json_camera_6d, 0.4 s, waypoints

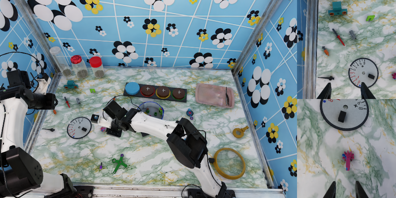R -190 143 893, -53 30 79, 15 -88 44, 28. L -433 15 811, 1 7 100, 100 2 -1, 42. Camera 884, 1 -56 -83
{"right": {"position": [-0.190, 0.143, 0.893], "rotation": [-0.831, -0.356, -0.427, 0.153, -0.885, 0.440], "gripper": 0.028}, "left": {"position": [-0.433, 0.015, 0.811], "rotation": [0.021, -0.997, 0.074, 1.000, 0.021, -0.007], "gripper": 0.042}}

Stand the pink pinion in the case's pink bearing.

{"right": {"position": [-0.199, 0.139, 0.893], "rotation": [-0.813, -0.369, -0.449, 0.177, -0.893, 0.413], "gripper": 0.029}, "left": {"position": [-0.433, 0.015, 0.811], "rotation": [0.022, -0.997, 0.073, 1.000, 0.021, -0.007], "gripper": 0.043}}
